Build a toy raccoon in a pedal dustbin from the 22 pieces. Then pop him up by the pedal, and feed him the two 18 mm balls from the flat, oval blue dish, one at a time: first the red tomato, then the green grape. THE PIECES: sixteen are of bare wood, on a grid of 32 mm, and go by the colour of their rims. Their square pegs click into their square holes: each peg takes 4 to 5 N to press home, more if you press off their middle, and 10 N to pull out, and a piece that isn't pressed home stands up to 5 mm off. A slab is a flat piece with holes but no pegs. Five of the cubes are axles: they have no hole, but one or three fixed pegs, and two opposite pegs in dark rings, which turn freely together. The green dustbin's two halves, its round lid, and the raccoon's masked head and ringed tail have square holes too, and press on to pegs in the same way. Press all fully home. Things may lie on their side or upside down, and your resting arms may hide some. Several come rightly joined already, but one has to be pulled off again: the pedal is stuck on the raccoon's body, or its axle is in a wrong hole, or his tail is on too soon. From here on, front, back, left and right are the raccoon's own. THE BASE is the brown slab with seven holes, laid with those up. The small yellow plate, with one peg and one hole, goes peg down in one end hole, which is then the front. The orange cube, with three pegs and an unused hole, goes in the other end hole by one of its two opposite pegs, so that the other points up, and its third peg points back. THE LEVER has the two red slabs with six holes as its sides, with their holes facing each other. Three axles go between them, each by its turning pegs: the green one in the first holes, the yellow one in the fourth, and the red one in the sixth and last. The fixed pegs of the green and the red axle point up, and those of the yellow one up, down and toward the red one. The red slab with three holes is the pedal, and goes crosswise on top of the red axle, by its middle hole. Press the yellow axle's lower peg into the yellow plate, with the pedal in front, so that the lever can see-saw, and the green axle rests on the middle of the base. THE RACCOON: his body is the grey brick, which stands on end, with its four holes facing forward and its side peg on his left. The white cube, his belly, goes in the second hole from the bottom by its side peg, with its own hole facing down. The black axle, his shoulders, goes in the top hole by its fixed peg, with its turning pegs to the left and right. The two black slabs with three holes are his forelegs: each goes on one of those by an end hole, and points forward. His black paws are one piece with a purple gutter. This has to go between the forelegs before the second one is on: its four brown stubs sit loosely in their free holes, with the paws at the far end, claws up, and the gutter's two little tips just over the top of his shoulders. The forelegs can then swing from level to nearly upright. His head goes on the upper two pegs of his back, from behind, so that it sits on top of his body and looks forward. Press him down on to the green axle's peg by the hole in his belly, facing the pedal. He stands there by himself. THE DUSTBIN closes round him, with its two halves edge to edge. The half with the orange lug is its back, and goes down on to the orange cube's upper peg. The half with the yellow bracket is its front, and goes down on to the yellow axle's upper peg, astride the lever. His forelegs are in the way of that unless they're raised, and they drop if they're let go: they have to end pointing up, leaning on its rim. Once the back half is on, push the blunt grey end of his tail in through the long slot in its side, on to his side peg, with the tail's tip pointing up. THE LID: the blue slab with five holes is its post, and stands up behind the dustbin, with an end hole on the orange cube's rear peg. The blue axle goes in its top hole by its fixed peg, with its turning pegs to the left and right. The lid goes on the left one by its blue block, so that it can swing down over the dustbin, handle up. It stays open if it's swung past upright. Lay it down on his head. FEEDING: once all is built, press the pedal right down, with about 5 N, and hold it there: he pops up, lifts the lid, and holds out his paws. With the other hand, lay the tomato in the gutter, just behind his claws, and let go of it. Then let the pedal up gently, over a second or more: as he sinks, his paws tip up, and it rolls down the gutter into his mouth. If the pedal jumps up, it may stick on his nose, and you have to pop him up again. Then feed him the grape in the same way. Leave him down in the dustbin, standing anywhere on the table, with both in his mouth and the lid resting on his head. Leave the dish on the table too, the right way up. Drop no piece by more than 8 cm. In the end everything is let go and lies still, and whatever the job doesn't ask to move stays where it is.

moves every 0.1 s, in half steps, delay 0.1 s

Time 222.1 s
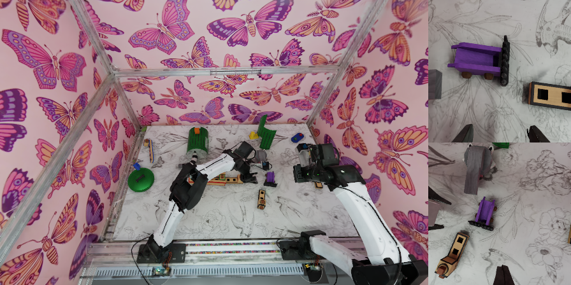C552 R584673349493585552599501512000 L552710360565576491488498401051

R509492508511504501500 L527522500500508492500
R507492508509504501500 L527520500500508492500
R507492508509504501500 L529524498500508492500
R507492508509504501500 L524524497500508492500
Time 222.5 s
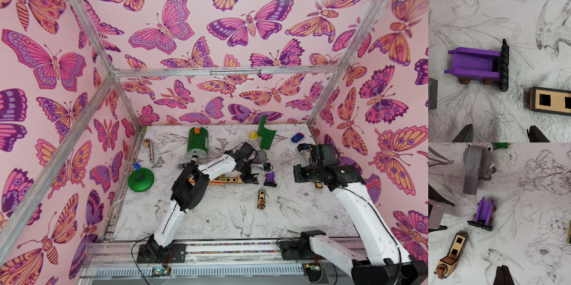C552 R585673349494585553599500512000 L554711360565575490486499401051

R507492508509504501500 L520520498498506492500
R507492508509504501500 L516518499498506492500
R507492508508504500500 L515520500496506495500
R506492506508504500500 L513520500496506495500
